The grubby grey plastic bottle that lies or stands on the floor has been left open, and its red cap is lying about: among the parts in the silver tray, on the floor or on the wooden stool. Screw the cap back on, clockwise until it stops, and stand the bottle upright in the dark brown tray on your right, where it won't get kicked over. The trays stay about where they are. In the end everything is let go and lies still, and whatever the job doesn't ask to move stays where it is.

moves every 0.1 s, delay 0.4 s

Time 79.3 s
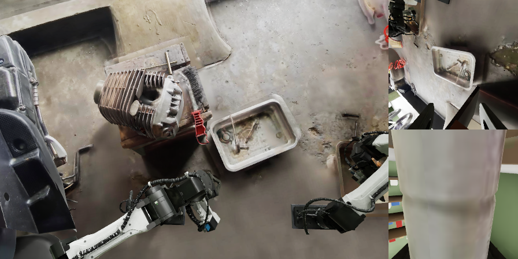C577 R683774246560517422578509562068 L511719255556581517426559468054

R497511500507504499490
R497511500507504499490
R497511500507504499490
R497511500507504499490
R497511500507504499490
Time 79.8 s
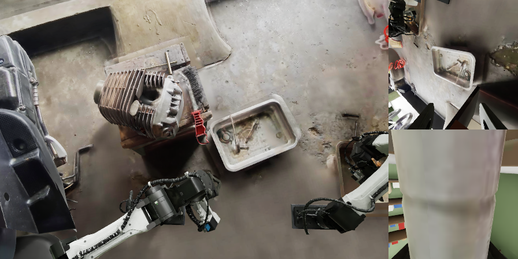C577 R682775246559518421579507561068 L511719255556581517426559468054

R497511500506504499490
R498509500505503499490
R499507500504503500490
R500504501503502499490
R500504501503502499490
R500504501503502499490
R500504501503502500490
R500504501503502500490
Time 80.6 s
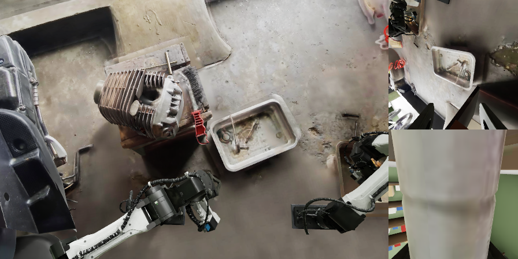C577 R682777246557520421580505559068 L511719255556581517426559468054

R500504501503502500490
R500503501503502500526
R500503501503502500526
R500502501503502500522
R500500501
R498496504
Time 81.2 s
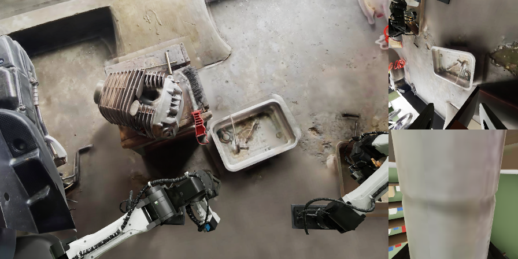C577 R682777246557520421580504559069 L511719255556581517426559468054

R496493507
R491485514
R486478520
R480470528
R477464531
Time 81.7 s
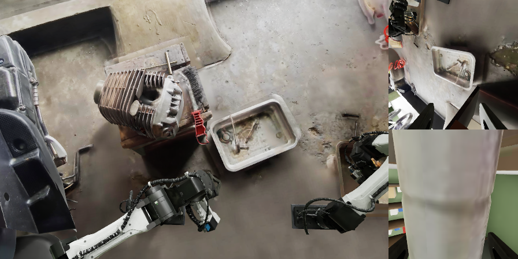C577 R681777246556521420581503558093 L511719255556581517426559468054

R476459530
R476456528500503501500
R480458523500503501500
R483462518499504501500
R487470511499504501500
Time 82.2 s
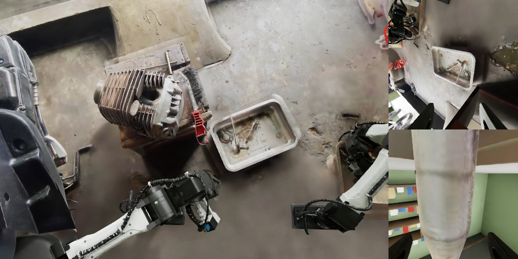C577 R676773255558522422580502560093 L511719255556581517426559468054

R490475507499504501500
R493479504499503501500
R495481504
R497483505
R497484505
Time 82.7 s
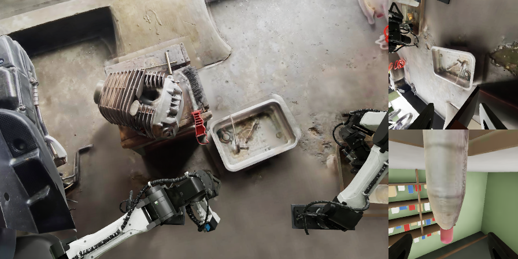C577 R670764262557521421581502559093 L511719255556581517426559468054

R497485505
R497485505
R497485505
R497485505
R497485505
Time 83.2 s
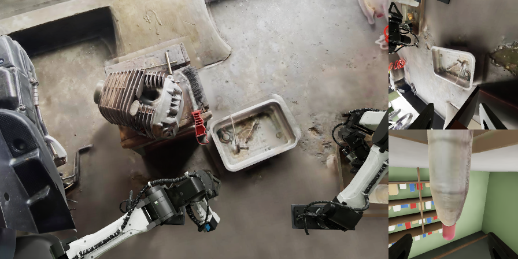C577 R670763262557521420581503558093 L511719255556581517426559468054

R498487505
R499491503
R499496501
hold
hold
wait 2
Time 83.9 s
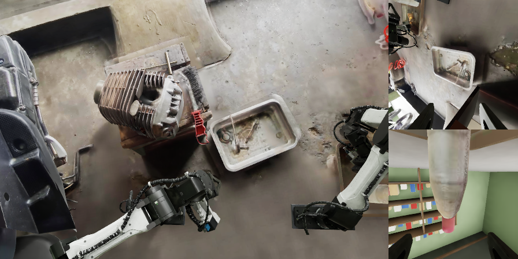C577 R669759264556522420582502558093 L511719255556581517426559468054

hold
hold
hold
hold
hold
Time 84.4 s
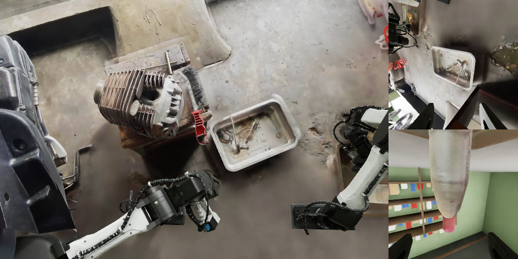C577 R669759263556521420582503557093 L511719255556581517426559468054

hold
hold
hold
hold
hold
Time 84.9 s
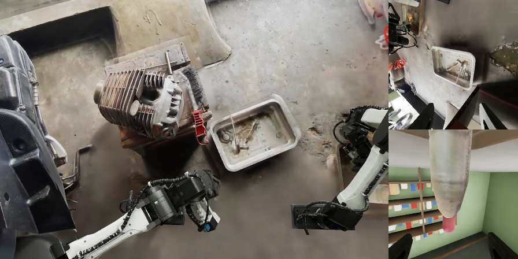C577 R669759263556522420582503557093 L511719255556581517426559468054

done
